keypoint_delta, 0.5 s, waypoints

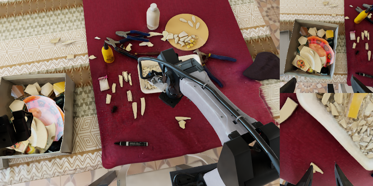R 117 672 191, 4 100 1, 60 -4 80, 36. L -320 428 66, -11 87 48, 98 2 19, 92. Camera 743, -1 95 30, 100 1 0

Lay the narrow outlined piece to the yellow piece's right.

R343515532467497542499503470 L500500500
